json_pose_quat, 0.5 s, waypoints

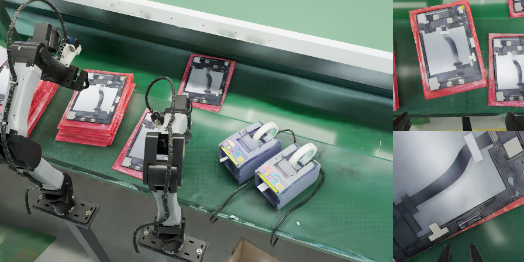R 303 -75 60, 16 25 -96, 88 -47 2, 20. L 281 232 308, 46 0 -89, -2 -100 -1, 93. Camera -379 -421 1203, 55 21 -81, 33 -94 -1
{"right": {"position": [0.303, -0.075, 0.060], "rotation": [0.067, -0.847, -0.510, -0.133], "gripper": 0.020}, "left": {"position": [0.281, 0.232, 0.308], "rotation": [0.001, -0.971, 0.011, -0.238], "gripper": 0.093}}

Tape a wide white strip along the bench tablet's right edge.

{"right": {"position": [0.266, -0.151, 0.070], "rotation": [0.019, -0.929, -0.316, -0.189]}}
